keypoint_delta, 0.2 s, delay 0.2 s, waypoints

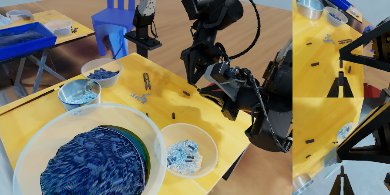R 125 288 415, -32 56 -77, 42 -64 -64, 5. L 160 318 398, -69 34 63, 46 -47 75, 8. Camera 413, 0 65 76, 100 -1 0

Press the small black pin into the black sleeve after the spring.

R500499499502499499498505505 L498495499495503493502495504
